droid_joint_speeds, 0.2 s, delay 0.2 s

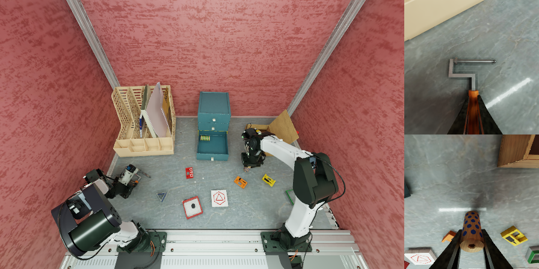R joints 18 110 79 -60 -1 18, 334 -200 48, 0 -1 -100, 0 -100 1, 31. L joints 43 86 36 -27 34 69, 246 409 18, 50 -28 -82, -49 -87 0, 16. Camera -47 59 799, 63 -1 -78, 0 -100 1

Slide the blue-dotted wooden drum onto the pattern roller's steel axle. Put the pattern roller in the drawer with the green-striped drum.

[0.10, -0.27, 0.17, -0.15, -0.12, 0.31, 1.00, -0.21, -0.42, 0.25, -0.75, 0.06, -0.44, 1.00]
